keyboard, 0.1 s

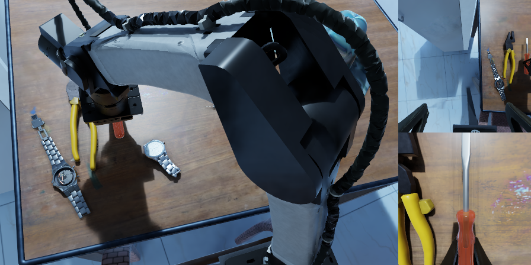R -109 509 289, -7 97 22, 96 1 27, 19. L -351 241 145, -13 90 42, 95 0 30, 93. Camera 542, 11 89 45, 99 -12 0

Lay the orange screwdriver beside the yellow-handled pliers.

R> x19
